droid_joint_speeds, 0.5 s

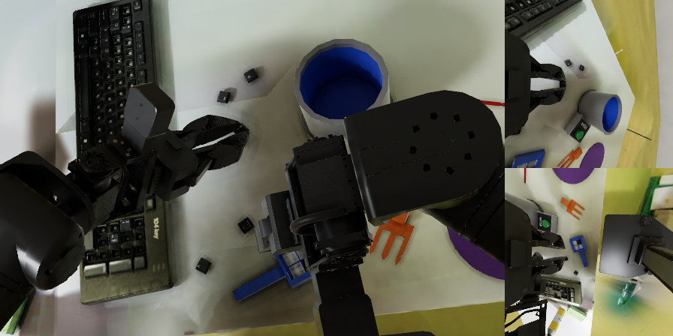R joints -14 -48 38 -117 55 -50 68, 273 -107 107, 7 32 -94, -12 94 31, 18. L joints -16 18 -43 -91 13 40 -13, 452 -45 27, 45 -58 -67, -78 -63 2, 15. Camera 117 -222 849, 31 18 -93, -9 -97 -22

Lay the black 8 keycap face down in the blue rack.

[0.55, -0.19, -0.60, 0.22, -0.56, 0.17, -1.02, 0.80, 0.55, 0.16, 0.61, -0.30, 0.72, -0.47, -0.41, 0.89]
